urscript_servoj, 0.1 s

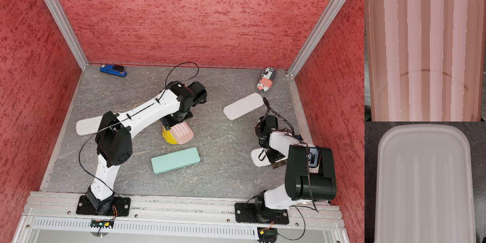R joints -2 88 38 -30 32 69, 248 -402 17, 13 -53 -84, -96 -26 2, 94. L joints -45 119 109 -78 -18 -78, 325 51 129, 24 19 -95, 57 -82 -1, 76. Camera -139 2 916, 51 1 -86, 4 -100 1
servoj([-0.0358, 1.5342, 0.6683, -0.5239, 0.5528, 1.2031]) # right
rq_move(2) # right
servoj([-0.7851, 2.0716, 1.9087, -1.3579, -0.3186, -1.3682]) # left
rq_move(51) # left

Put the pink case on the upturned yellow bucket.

servoj([-0.0358, 1.5343, 0.6686, -0.5262, 0.5528, 1.2031]) # right
rq_move(9) # right
servoj([-0.7851, 2.0716, 1.9087, -1.3569, -0.3186, -1.3682]) # left
rq_move(78) # left
